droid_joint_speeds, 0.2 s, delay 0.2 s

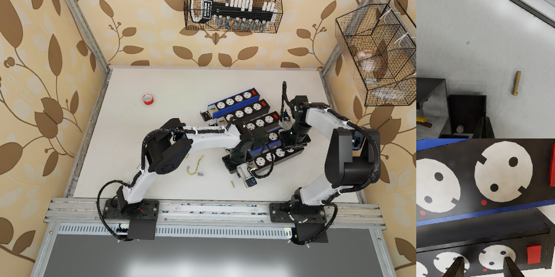R joints 1 90 55 -56 0 -12, 251 -298 58, -2 0 -100, 24 -97 -1, 40. L joints -65 126 98 -61 8 88, 156 -89 35, -14 -7 -99, -45 89 0, 2. Camera -184 17 884, 50 1 -87, 2 -100 0

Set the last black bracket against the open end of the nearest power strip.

[0.00, 0.00, 0.00, 0.00, 0.00, 0.00, 0.58, 0.00, 0.06, 0.01, 0.05, 0.00, 0.00, 1.00]
